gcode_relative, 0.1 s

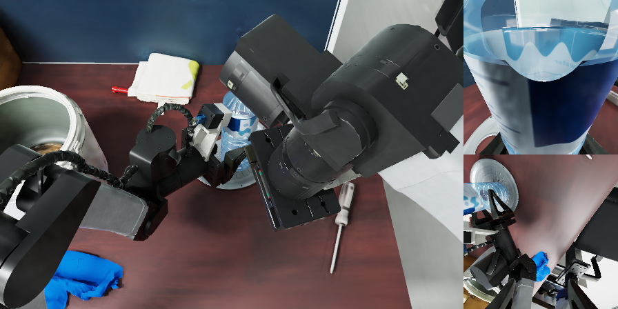R 201 -47 280, 18 19 -97, -92 -30 -23, 52. L 403 -12 103, 63 -75 -19, -76 -64 2, 62. Camera -5 2 700, 53 -1 -85, 0 -100 1

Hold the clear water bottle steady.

T1 G91 G1 X0.0 Y0.0 Z0.0 A0.0 B0.0 C0.0 S52.0
T2 G91 G1 X20.6 Y2.3 Z-0.6 A0.1 B-0.1 C2.4 S45.5
